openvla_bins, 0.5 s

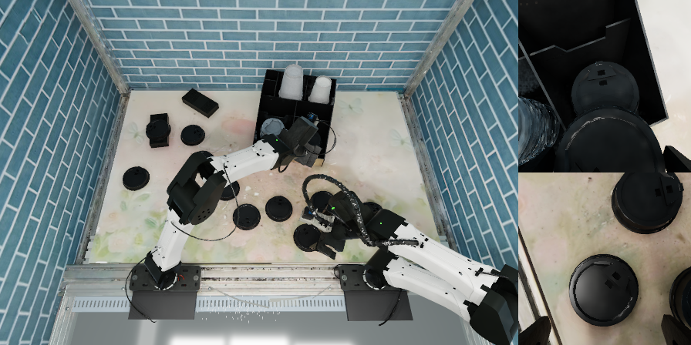R 176 180 894, -47 26 84, 35 -82 45, 94. L 140 -86 983, 36 -16 92, 84 49 -24, 89. Camera 936, 1 -47 -88

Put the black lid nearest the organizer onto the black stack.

107 123 145 139 116 132 255 143 109 146 124 125 132 234
